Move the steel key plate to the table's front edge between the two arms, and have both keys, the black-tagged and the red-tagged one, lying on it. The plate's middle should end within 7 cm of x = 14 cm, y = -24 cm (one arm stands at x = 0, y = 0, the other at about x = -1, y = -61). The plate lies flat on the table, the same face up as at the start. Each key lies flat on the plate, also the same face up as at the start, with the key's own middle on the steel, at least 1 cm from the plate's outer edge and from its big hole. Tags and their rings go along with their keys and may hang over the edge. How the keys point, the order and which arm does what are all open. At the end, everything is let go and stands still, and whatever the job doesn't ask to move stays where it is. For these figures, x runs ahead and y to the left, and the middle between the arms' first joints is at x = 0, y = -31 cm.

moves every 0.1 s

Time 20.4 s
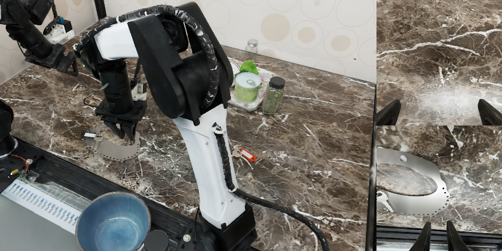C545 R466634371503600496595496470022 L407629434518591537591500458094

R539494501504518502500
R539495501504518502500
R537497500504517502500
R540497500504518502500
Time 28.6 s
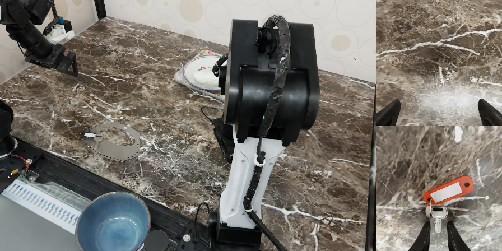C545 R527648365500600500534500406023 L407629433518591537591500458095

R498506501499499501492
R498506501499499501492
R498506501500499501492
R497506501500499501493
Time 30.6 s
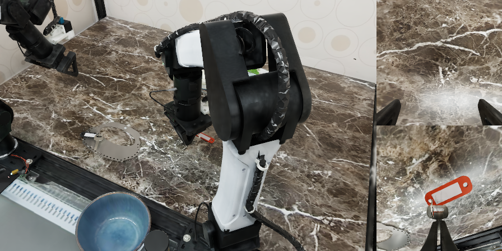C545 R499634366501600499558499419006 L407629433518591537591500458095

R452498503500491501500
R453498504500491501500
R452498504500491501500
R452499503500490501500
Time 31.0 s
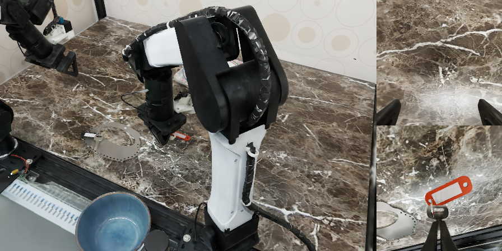C545 R484635367501600499568499427006 L407629433518591537591500458095

R452499503500490501500
R452499502500490501500
R452499501499490501500
R455498500499490500500
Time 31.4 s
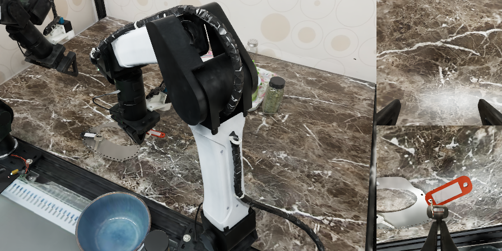C545 R471635368500600500576500435006 L407629433518591537591500458095

R469498498499493500500
R474498497499493500500
R478499497498493500500
R476499498498492500500
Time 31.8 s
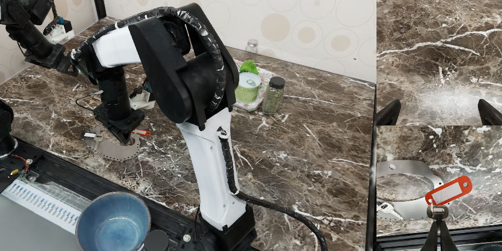C545 R461636369500600501582500442006 L407629433518591537591500458095

R477499497498492500500
R481499496498492500500
R484498496498493500500
R485499496498493500500
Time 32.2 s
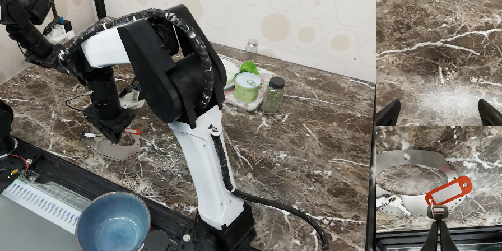C545 R456636369500600501585500447006 L407629433518591537591500458095

R486499496498494500500
R486499496498494500500
R486499496498493500500
R488499496498494500500
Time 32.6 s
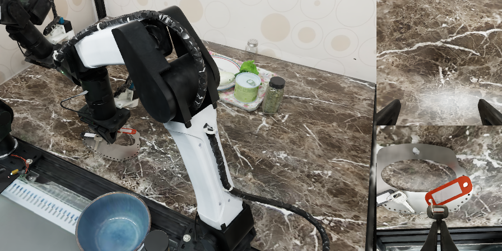C545 R453636369500600501587500451006 L407629433518591537591500458095

R491498495498496500500
R494498495498497500500
R494498495
R494498496
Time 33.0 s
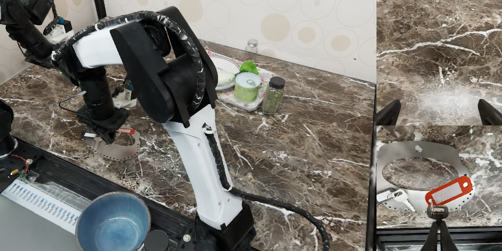C545 R453636369500600501588500453006 L407629433518591537591500458095

R494498496
R494498496
R494498496
R494498496
R494498496
R495499497
R497500497
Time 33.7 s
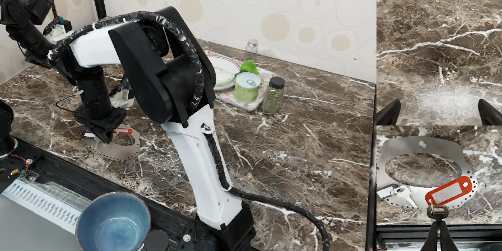C545 R451636368500600500589500454006 L407629433518591537591500458095

R499501498
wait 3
R500509500
R501518500
R501524501
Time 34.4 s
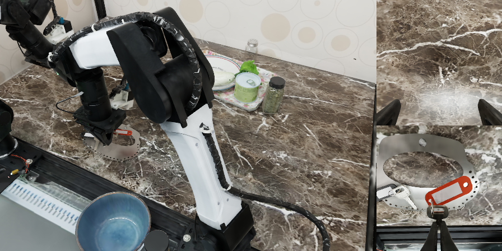C545 R451637368500600499589499454006 L407629433518591537591500458095

R502529500
R501527501
R500524501
R500518502
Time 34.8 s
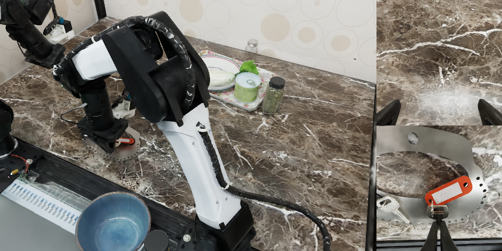C545 R452644368501600498589498455006 L407629433518591537591500458095

R500515502
R501511501
R502508500
R503506500500501500518
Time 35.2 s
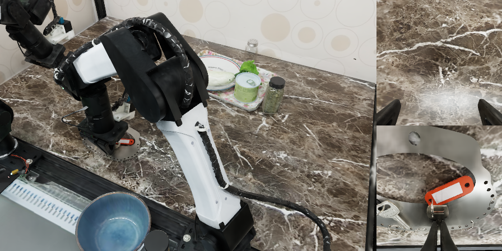C545 R451646368500600499589500455006 L407629433518591537591500458095

R503506499500501500518
R503506499500501499512
R503506499
R504506499
R504505499
R503496499
R503487499
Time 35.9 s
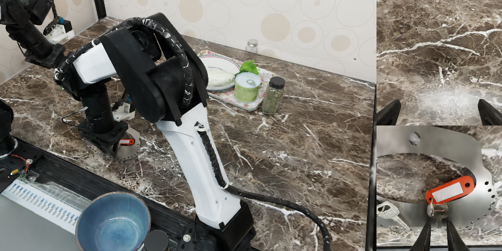C545 R451646368500600499589499455022 L407629433518591537591500458095

R507470500
R508454502
R515447504
R521445506
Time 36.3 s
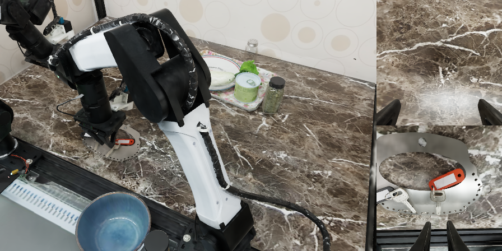C545 R451637369501600499589499455022 L407629433518591537591500458095

R525455505
R524465504
R518478501
R511485500
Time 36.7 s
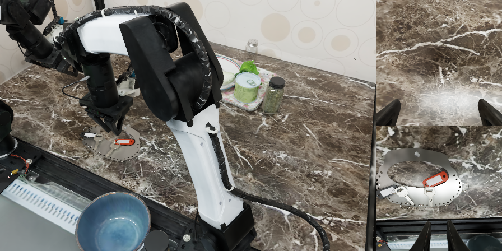C545 R456629370502600497589497455022 L407629433518591537591500458095

R507488500
R505488502502501502500
R504488503503501502500
R504488503503501502500
R504488503503501502500
R504488503503501502500
R504488503503501502500
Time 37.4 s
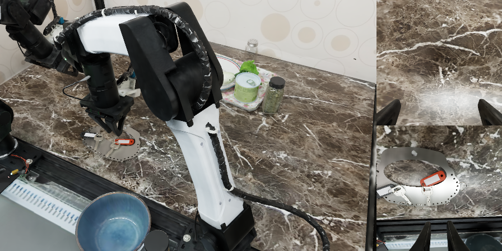C545 R457629370502600497589497455022 L407629433518591537591500458095

R504488503503501502500
R504490503503501502500
R503494502
R502500501
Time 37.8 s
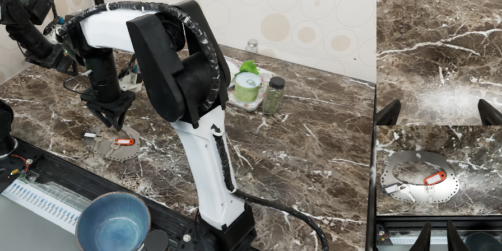C545 R457625370500600500589500455022 L407629433518591537591500458095

R502503500
R502503500
R502503500
R502503500
R502503500
R502503500
R502503500
R502503500
R501503499
R501503499
R501502500
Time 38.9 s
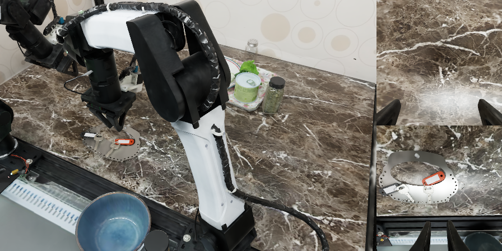C545 R458625370500600499589500454022 L407629433518591537591500458095

hold
hold
hold
hold
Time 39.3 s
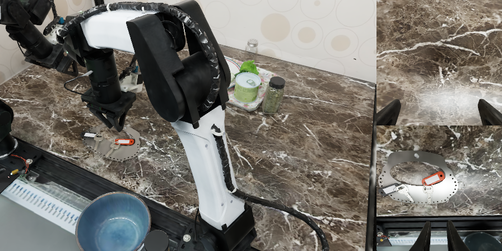C545 R458625370500600499589499454022 L407629433518591537591500458095

hold
hold
hold
hold
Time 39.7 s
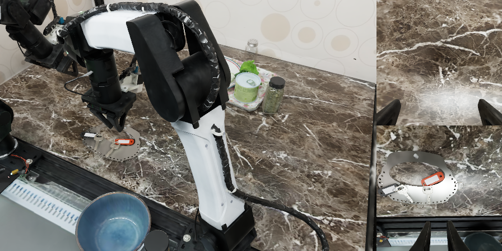C545 R458626370501600499589499454022 L407629433518591537591500458095

hold
hold
hold
hold
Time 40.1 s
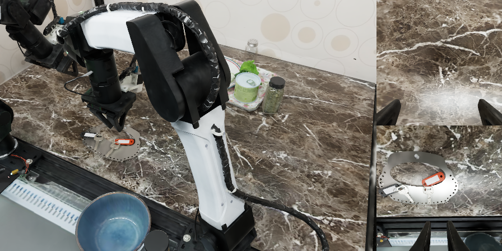C545 R458626370500600500589500454022 L407629433518591537591500458095

done
